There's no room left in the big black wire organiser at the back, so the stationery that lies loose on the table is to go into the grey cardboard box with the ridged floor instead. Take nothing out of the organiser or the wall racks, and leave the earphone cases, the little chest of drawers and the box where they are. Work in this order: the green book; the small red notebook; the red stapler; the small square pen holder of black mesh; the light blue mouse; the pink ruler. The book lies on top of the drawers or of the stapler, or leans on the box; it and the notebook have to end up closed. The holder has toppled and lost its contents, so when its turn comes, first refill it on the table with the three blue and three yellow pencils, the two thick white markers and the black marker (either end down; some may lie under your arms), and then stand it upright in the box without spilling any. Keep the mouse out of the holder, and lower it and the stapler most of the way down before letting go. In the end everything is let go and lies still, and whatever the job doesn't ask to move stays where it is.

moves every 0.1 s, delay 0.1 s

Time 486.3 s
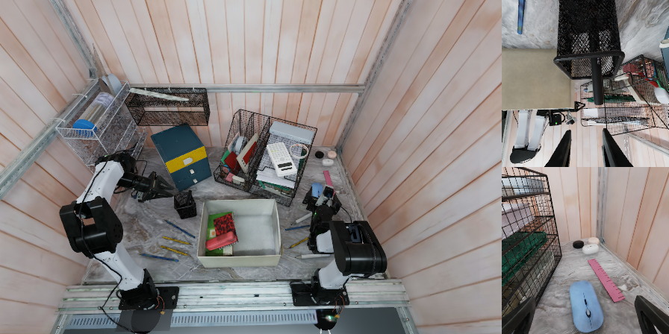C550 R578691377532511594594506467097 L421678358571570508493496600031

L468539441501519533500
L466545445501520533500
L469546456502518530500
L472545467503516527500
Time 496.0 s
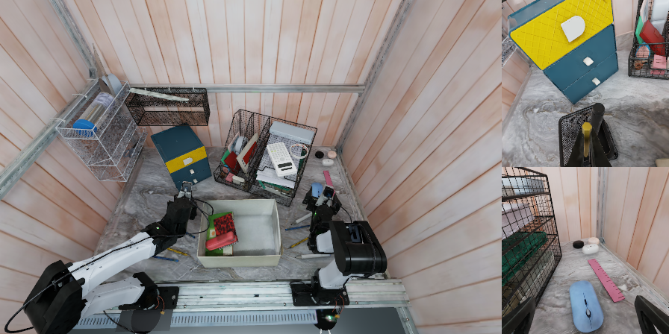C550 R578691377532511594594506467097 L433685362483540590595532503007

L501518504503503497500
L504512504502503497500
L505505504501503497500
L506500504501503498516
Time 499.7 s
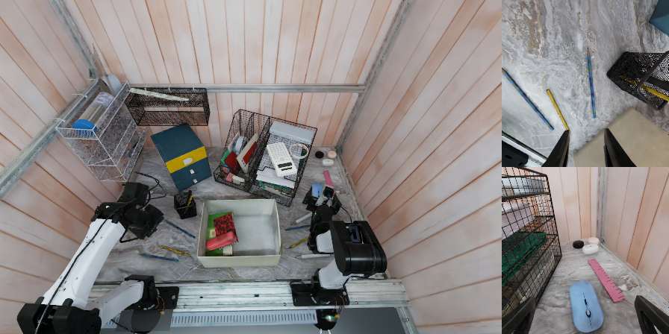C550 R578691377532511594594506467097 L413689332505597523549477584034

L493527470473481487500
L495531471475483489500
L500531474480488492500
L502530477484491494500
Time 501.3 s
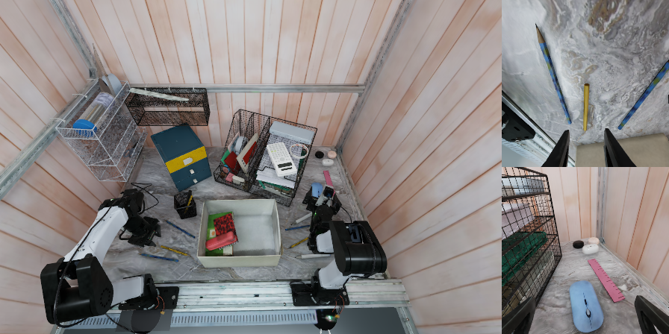C550 R578691377532511594594506467097 L410703323517598495527500596034

hold
hold
hold
hold
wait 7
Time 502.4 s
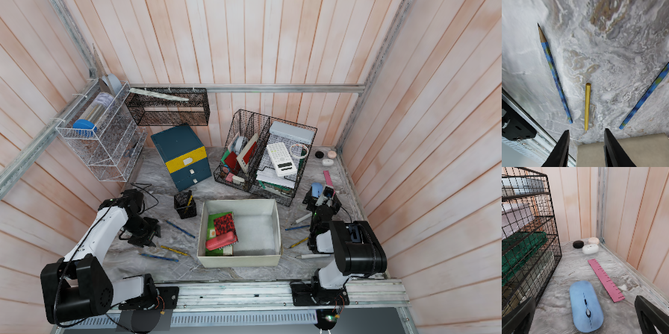C550 R578691377532511594594506467097 L410703323517598495527500596034

L502511501
L504522501
L507535501
L508541501
L507537505
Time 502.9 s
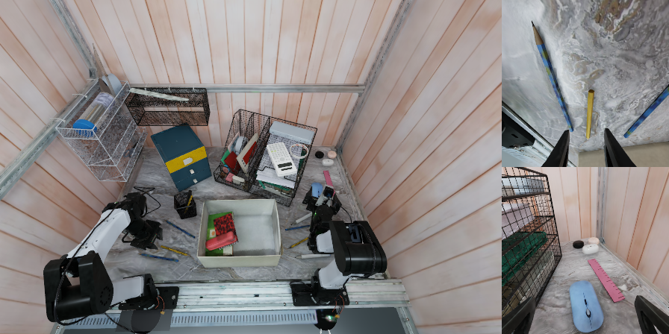C550 R578691377532511594594506467097 L412711321518598492528502596034

L505532508504499501500
L503524509504499501500
L503520507504499501500
L502513505503499501500
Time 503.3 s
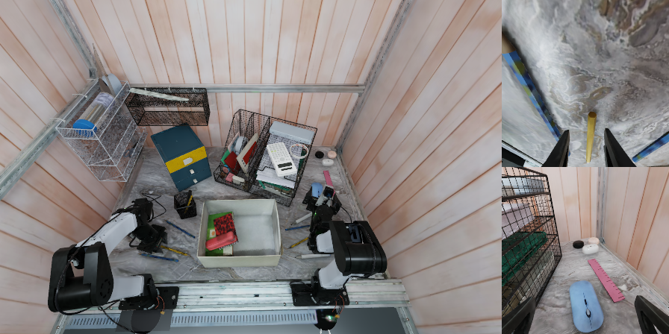C550 R578691377532511594594506467097 L413719322517598494527501596034

L502508503
L502505501
L502504500
L502504498
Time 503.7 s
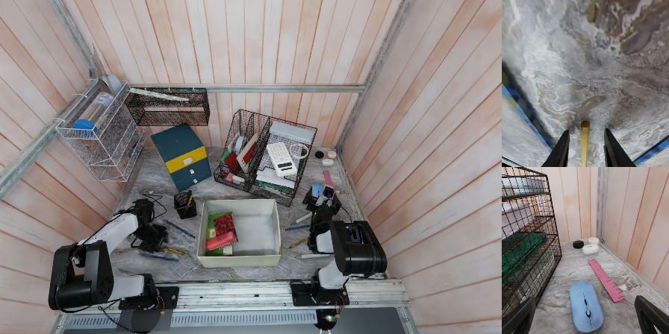C550 R578691377532511594594506467097 L413720324517599496527499596034

L502504498
L502504498
L501503498
L501502499
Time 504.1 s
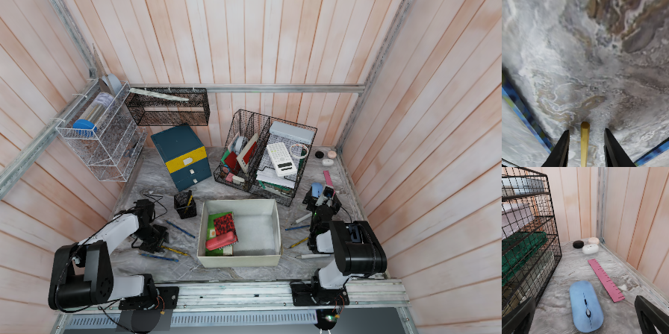C550 R578691377532511594594506467097 L413720323517599496527499596034

L500501499500500500466
L500499500500501500466
L500499502501501500486
L500500505502501500495
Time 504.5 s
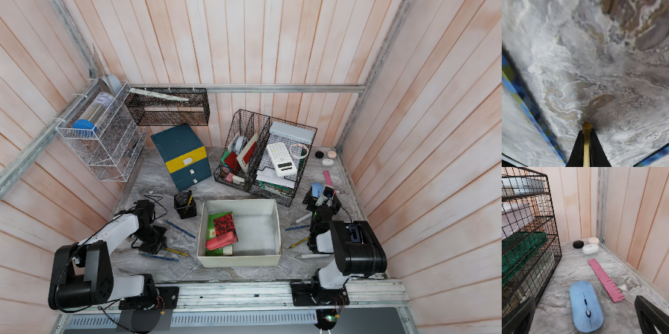C550 R578691377532511594594506467097 L413720322517598494526501596007

L500500505502501500495
L500500505502501500495
L500500505
L500500505
L500500505
L500500505
L500489502501500500495
L500478500500500500495
L501457504505504500495
L503440508509507501495
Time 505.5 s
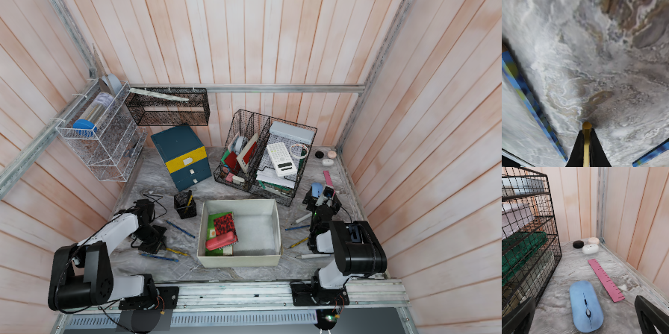C550 R578691377532511594594506467097 L413716323517599495526500596007

L506437511516514502495
L508443510518519502495
L508455509519522504495
L507461513520524505495
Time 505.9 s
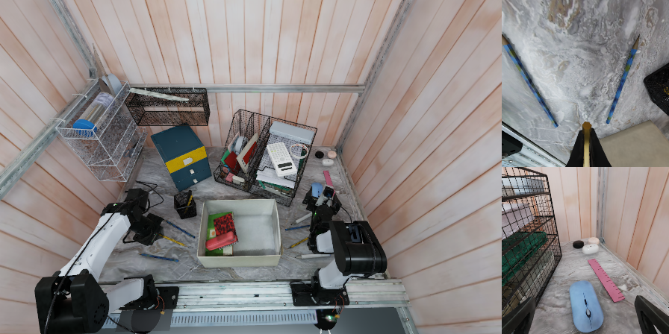C550 R578691377532511594594506467097 L415700328515598512537483591007

L508463518522525506495
L507463522525525507495
L507463525527525509495
L507462528528526510495
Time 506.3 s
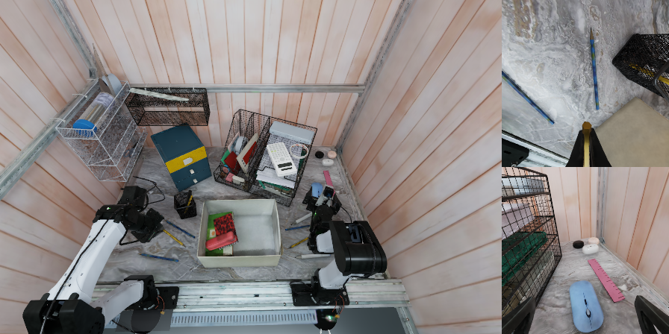C550 R578691377532511594594506467097 L418690332515595528560468573007

L507460532529526511495
L506459534530525512495
L506458534531525513495
L506457534532525514495
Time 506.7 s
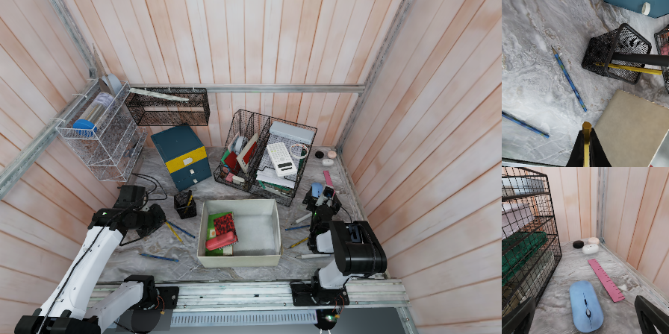C550 R578691377532511594594506467097 L420684337517589542576461552007

L506455535533525516495
L507453535533524517495
L507452535534524518495
L507451535534523518495
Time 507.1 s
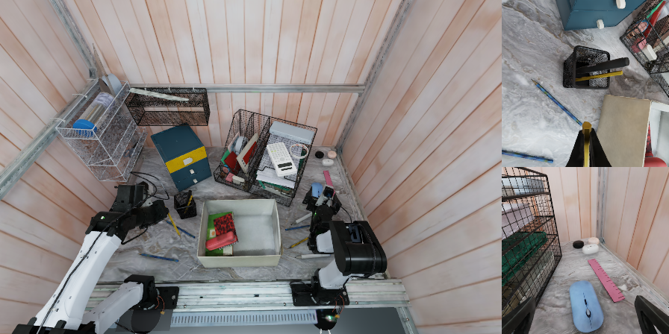C550 R578691377532511594594506467097 L423676344520579559591463519007

L507450535535522519495
L509450534535522520495
L510451533535521520495
L510452532536519521495
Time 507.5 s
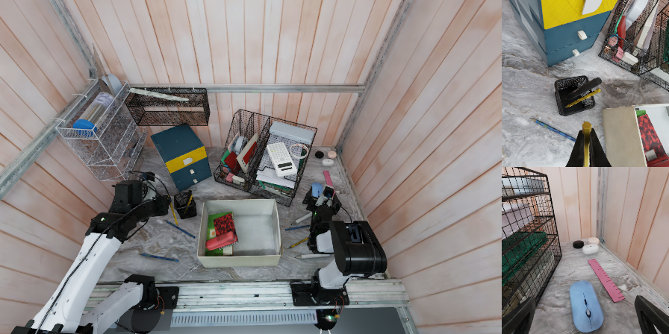C550 R578691377532511594594506467097 L426668352523566572597477490007

L512456532536518520495
L514460532536517520495
L515467532535514517495
L517472531533511514495
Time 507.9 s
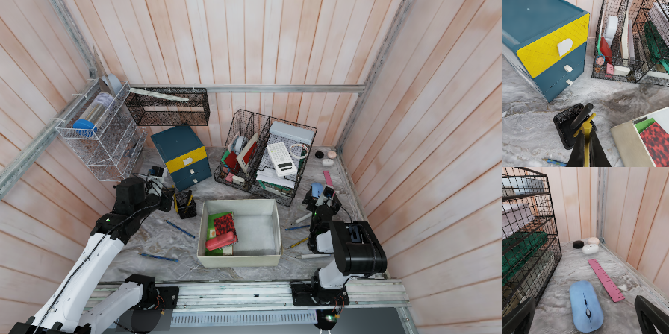C550 R578691377532511594594506467097 L430663359527551582595499469007

L514480527528508509495
L511482523525505505495
L506482518522503502495
L506483514519502501495
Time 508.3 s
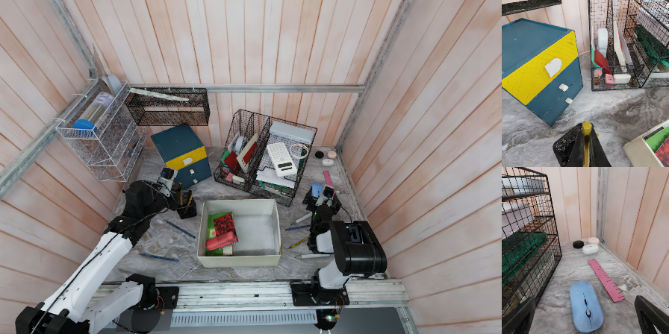C550 R578691377532511594594506467097 L434667364530541586592510463007

L503480511516501500495
L502477509514500500495
L500476508512500500495
L500478507511500500495
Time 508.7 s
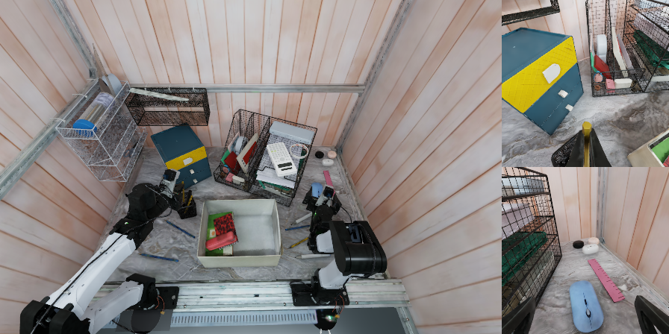C550 R578691377532511594594506467097 L435667366531536588592512462007

L500480506510500500495
L499481505509499500495
L499484504508499500495
L499488503506499500495
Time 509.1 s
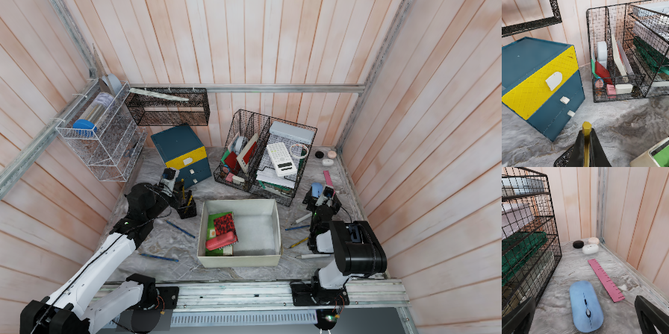C550 R578691377532511594594506467097 L435664367531532589592514463007

L500492501504500500495
L500496500
hold
hold
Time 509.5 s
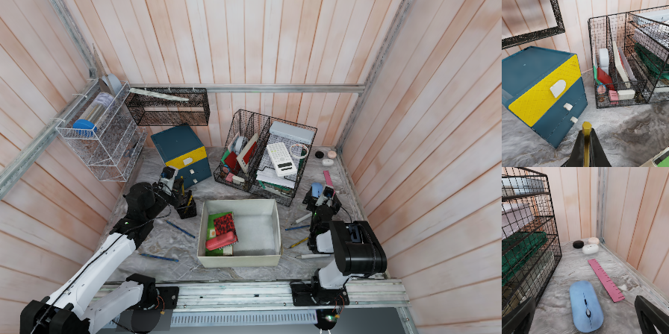C550 R578691377532511594594506467097 L435662368531529591592516464007

hold
hold
hold
hold
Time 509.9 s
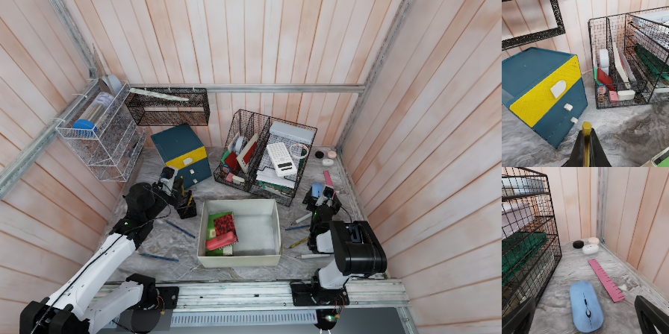C550 R578691377532511594594506467097 L435662367531528591592516464007

hold
L498512500499500500509
L496523499
L494535498
L493537499
L493532501
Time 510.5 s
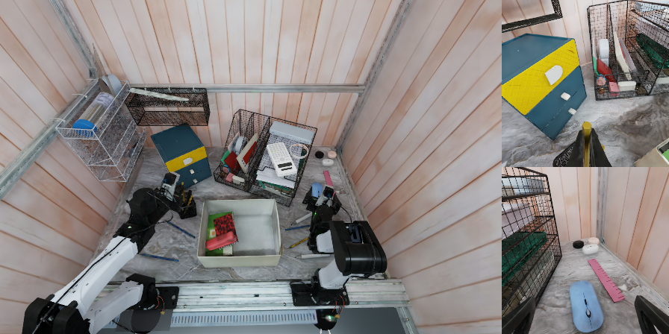C550 R578691377532511594594506467097 L433674366530532590592515464007

L495527503504501499500
L496520503505502499500
L497516504505502499500
L497512504505502499500
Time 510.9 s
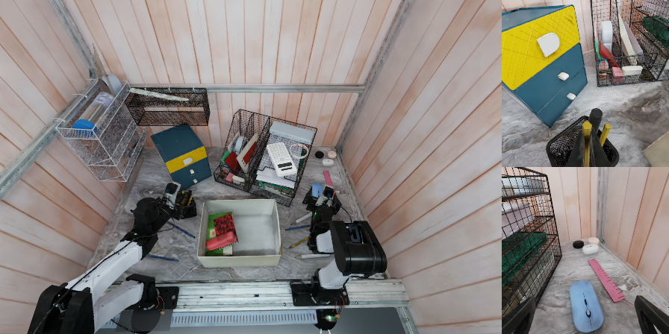C550 R578691377532511594594506467097 L430685365529533590592515465007

L498511504505502499500
L499504503504502499500
L501498503504502499500
L502493503504502499516
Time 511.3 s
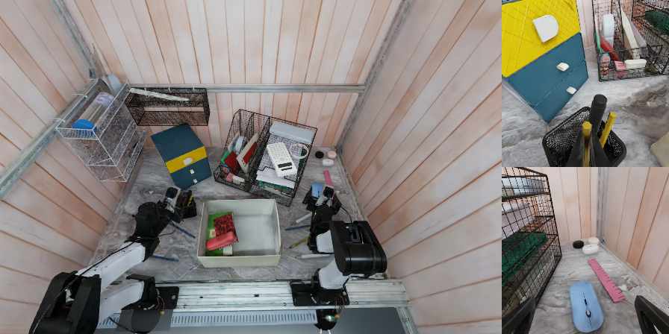C550 R578691377532511594594506467097 L430689365529531590592516465007

L501495503502502499516
L501499502501502499510
hold
hold
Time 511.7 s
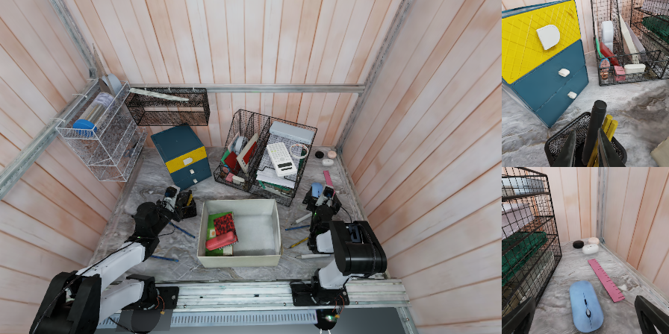C550 R578691377532511594594506467097 L430688366530529591592516464022

hold
hold
hold
hold
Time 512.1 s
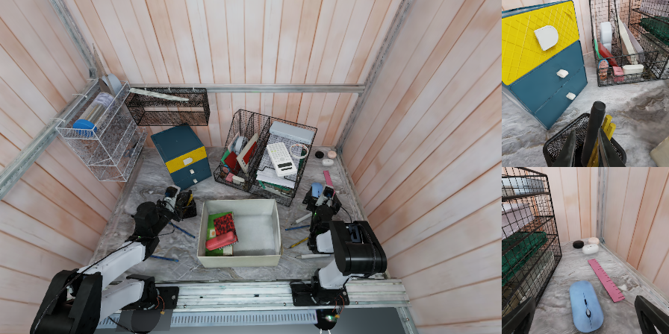C550 R578691377532511594594506467097 L430688366532529590592515463022

hold
R501501501497499505500 L499491494
R501502502494499509500 L498482487
R502502503489499517500 L497471480
R502504504484499524500 L496467476
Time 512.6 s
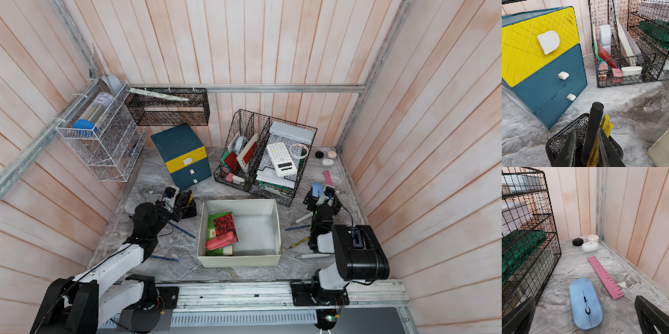C550 R579690377532516594594510467097 L430683363532526591592516464022

R501511501478499528460 L488469471491496498500
R499522497473499531460 L479473465483493495500
R497530493468500532464 L470487463474489491500
R496531489466501532484 L466502463468486488500
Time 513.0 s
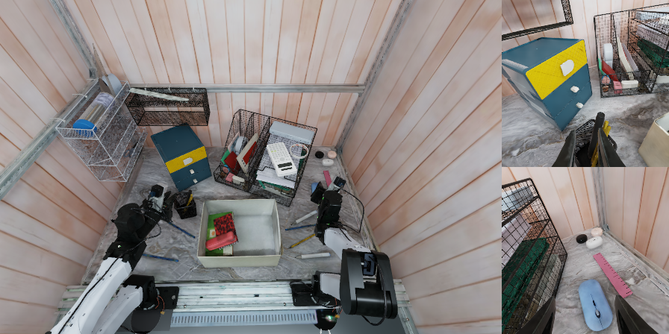C550 R581686380525536590589529463051 L423665355526524594594514470022

R495526486467503532491 L467518464464484486500
R495521483468504531500 L469527464462483484500
R494522481466505530500 L470525464464481484500
R494523480465506529500 L469522466466480484500
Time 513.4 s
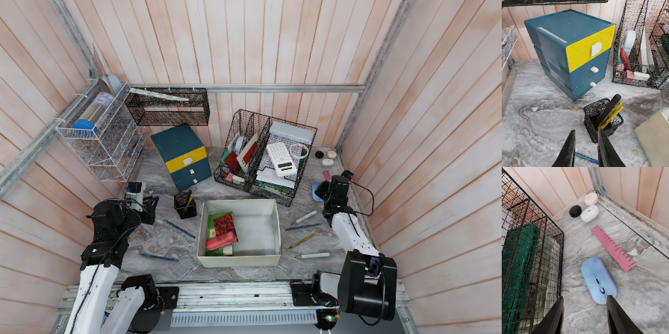C550 R582687380515563576577540451042 L410665347512547587599496489022

R492521478464507528500 L470520466468480485500
R492517475464507527500 L470519466470479486500
R492515474463508525500 L471516466471479488500
R492513472463508524500 L471514466472478489500
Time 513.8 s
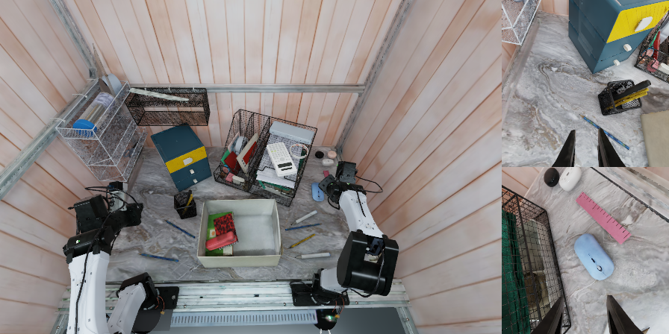C550 R582689379502585553564540434042 L398669340500568573598484515022

R491514470462507523500 L469512465472477491500
R490513467461507522500 L466512463472476493500
R489514466460506521500 L465512461471476495500
R488514465459505520500 L464510460471476496500
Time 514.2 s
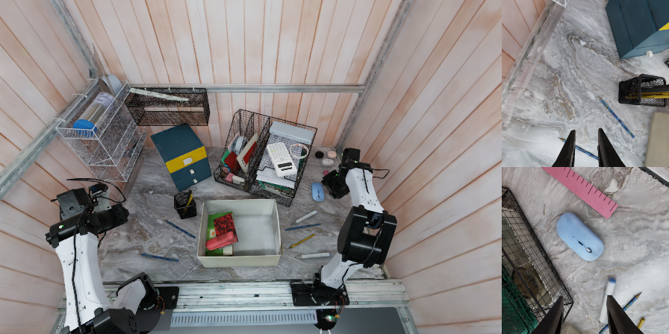C550 R582692377488596525553527419042 L385671334491584554589483542022

R487519464461504518500 L468509462472478498500
R486524464462503517500 L471507463474480499500
R486526466470502513500 L480504467479484500500
R487524471477502510500 L486502471482487500500
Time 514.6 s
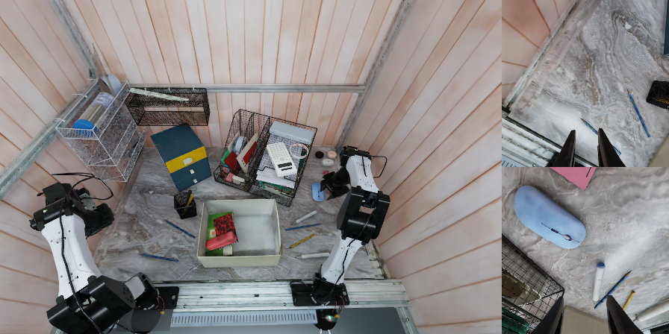C550 R581700373476597495548508413042 L374673327484594531579493561022

R490513476485502507500 L495501477487492499500
R492506480489502505500 L500500482491495499500
R492504482490501505500 L503499485493496499500
R493503483490501505500 L504499487494497499500
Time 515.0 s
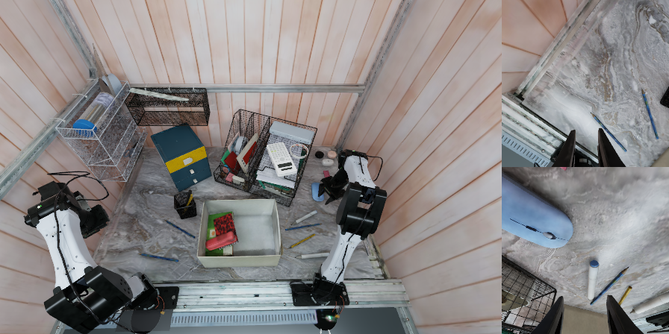C550 R580702372473596491548505412042 L372674324483596524576497565022

R493503483490501504500 L504499488495497499500
R494503483490501504500 L504498489495497499500
R495502485492501504500 L503498490496498499500
R496501489494501503500 L503499493497499499500
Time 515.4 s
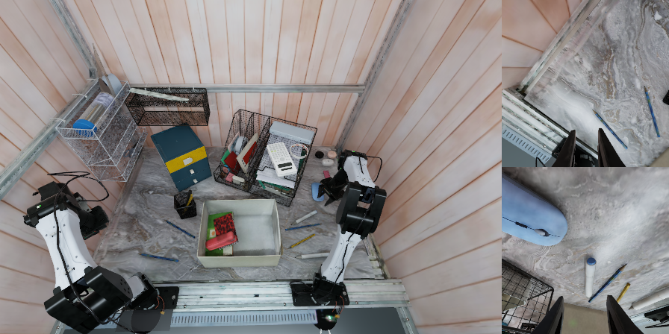C550 R579703369471595486547501412042 L373673322483596521575499566022

R498500492496501502500 L502500496
R499500495 L501501498
R500501498
hold
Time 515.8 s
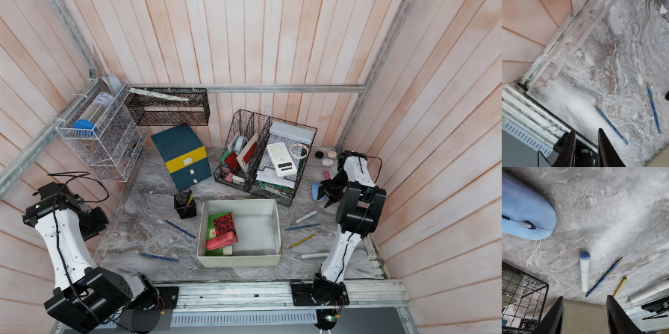C550 R578703367469594483547499412042 L373673321484597519575499567022

hold
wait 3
R495511499
R490522497501499500500
R486532496
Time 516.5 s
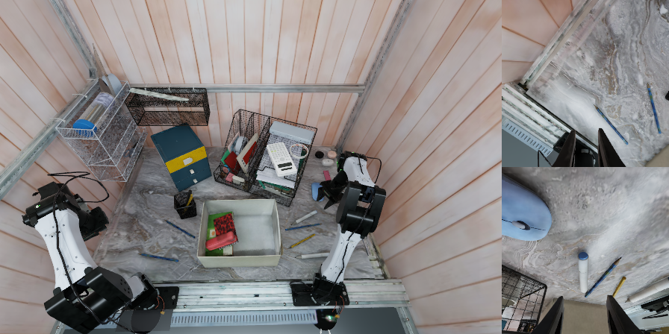C550 R577707365468593480546496411042 L373673321484597519574499567022

R485533502505498498500
R487528509507497497500
R491524513509498497500
R497517515509499498500
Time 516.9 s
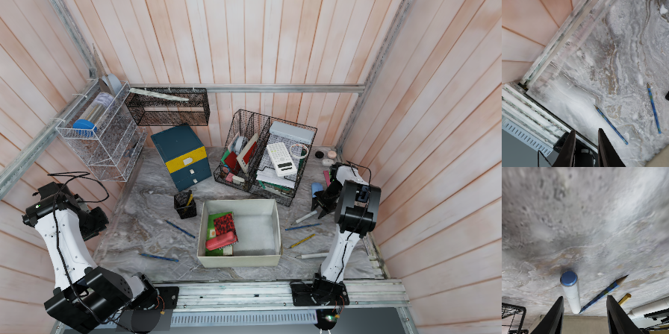C550 R573717361468592477547494412042 L373673321484597519574499567022

R499514512507499498500
R499507512506499499500
R499504509504499499500
R498502507503499499500
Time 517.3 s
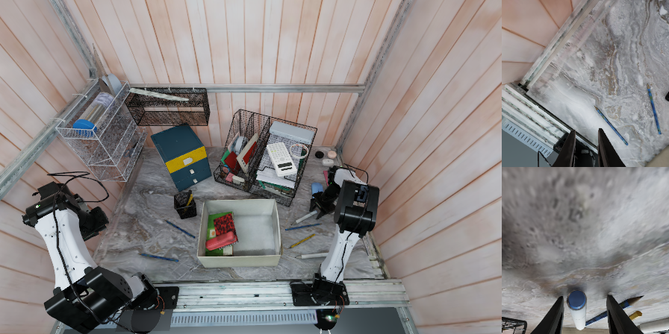C550 R573721363469593481547498412042 L373673321484597519574499567022

R498501505
R498501505
R498501505
R498501505
R498501505
R499500503501499500460
R500500500500500500460
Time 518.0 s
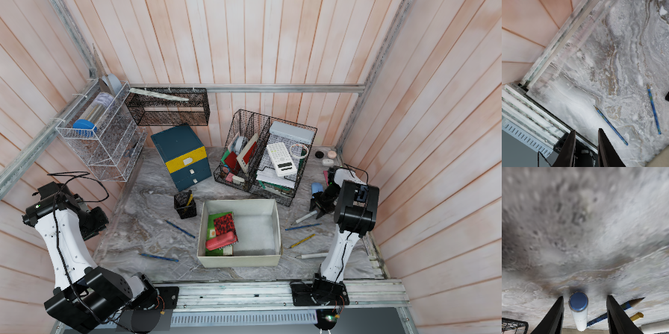C550 R573721363469593481547497412020 L373673321484597519574499567022

R500500502501500500480
R500500502501500500485
R500500502501500500485
R500501502501500500485
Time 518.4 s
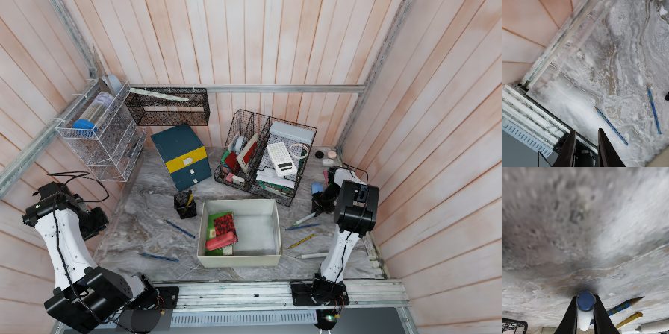C550 R573720363469593481547497412016 L373673321484597519574499567022

R500500502
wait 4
R500489501
R500477500500500500490
R500456498503504496490
R501434495505509493490
R501420489510515487490
R503415485513520483490
R503423481515523482490
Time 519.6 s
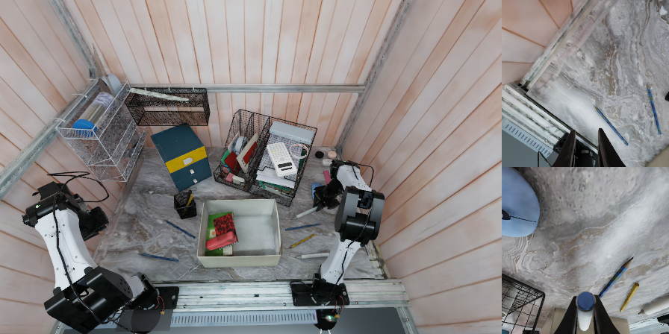C550 R572701364476597497537506407016 L373673321484597519574499567022

R503435477514525482490
R502446476515526483490
R502450479517526484490
R498450484521525485490
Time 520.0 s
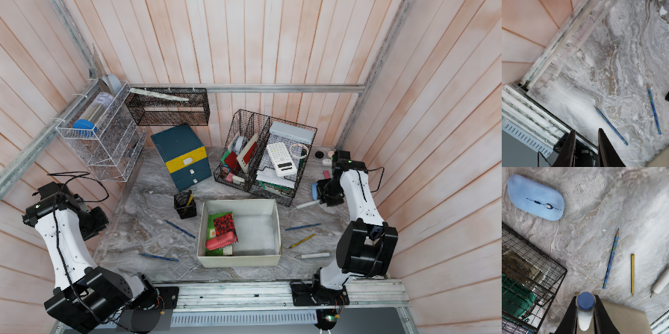C550 R570682358492598518519520404016 L373673321484597519574499567022

R495449489524525485490
R483451497527523487490
R474453503529521489490
R462461511528516492490
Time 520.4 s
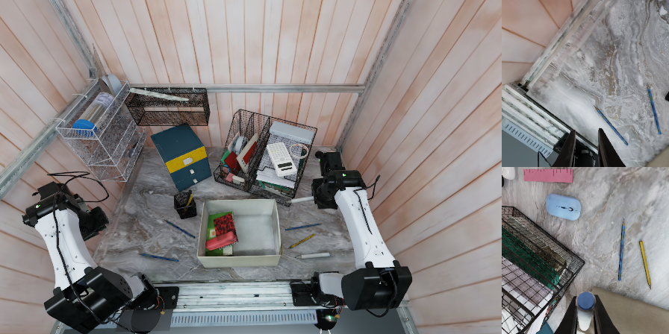C550 R562670356505592539510538408016 L373673321484597519574499567022

R455467517527513494490
R448472520525506493490
R444473522523499491490
R441472525522492488490
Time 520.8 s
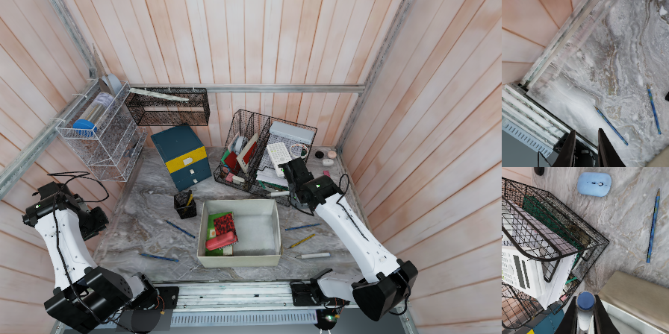C550 R537665358509581558516556419016 L373673321484597519574499567022

R440466527522487486490
R441464527522484485490
R441463527521481483490
R443463526520479482490
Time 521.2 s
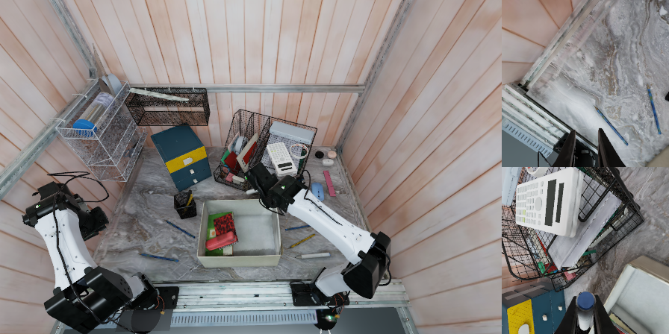C550 R513661363504571570540563434016 L373673321484597519574499567022

R443463527519477481490
R441462524520476481490
R437462521520475481490
R431463516520475481490
